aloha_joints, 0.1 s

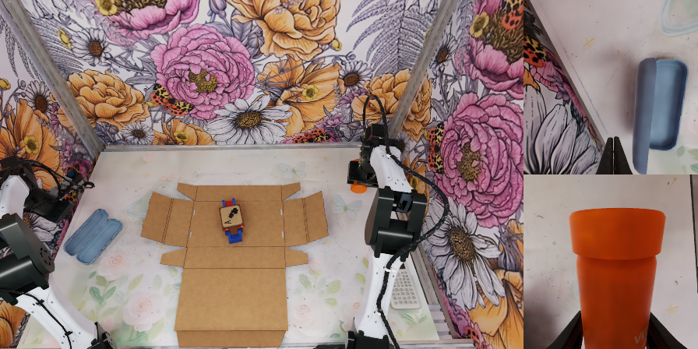R joints -11 130 115 -60 0 1, 498 -401 93, 27 -5 -96, -20 -98 -1, 53. L joints 32 113 96 -61 9 57, 375 507 120, 26 -1 -97, -42 -90 -10, 0. Camera -119 -69 897, 63 -1 -77, -2 -100 0
[0.555, 1.973, 1.680, -1.066, 0.150, 0.990, 0.00, -0.197, 2.264, 2.013, -1.044, -0.007, 0.009, 0.58]

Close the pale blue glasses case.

[0.555, 1.973, 1.680, -1.066, 0.150, 0.990, 0.00, -0.238, 2.337, 2.096, -1.160, -0.004, 0.002, 0.13]
